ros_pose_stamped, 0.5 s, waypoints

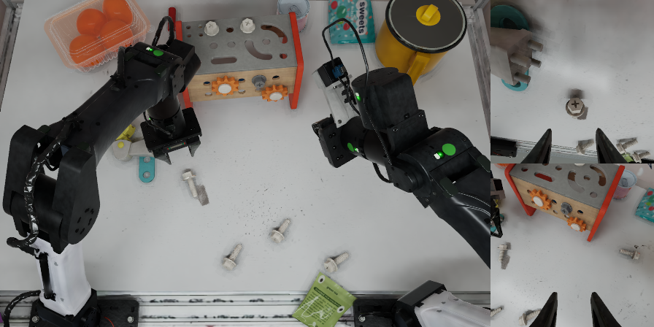R 306 -131 229, 54 34 -77, 51 -86 -2, 32. L 309 134 78, -25 -8 -96, 34 -94 -1, 42. Camera 12 10 876, 33 -1 -94, 0 -100 1
right_pose: {position: {x: 0.3063, y: -0.1309, z: 0.2293}, orientation: {x: -0.907, y: -0.247, z: -0.325, w: 0.099}}
right_gripper: {position: 0.0323}
left_pose: {position: {x: 0.3093, y: 0.1335, z: 0.0780}, orientation: {x: 0.976, y: 0.171, z: -0.132, w: 0.016}}
left_gripper: {position: 0.0419}

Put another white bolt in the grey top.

right_pose: {position: {x: 0.3037, y: -0.1323, z: 0.2298}, orientation: {x: -0.908, y: -0.245, z: -0.325, w: 0.100}}
right_gripper: {position: 0.0321}
left_pose: {position: {x: 0.3030, y: 0.1286, z: 0.0799}, orientation: {x: 0.973, y: 0.174, z: -0.148, w: 0.025}}
left_gripper: {position: 0.0420}
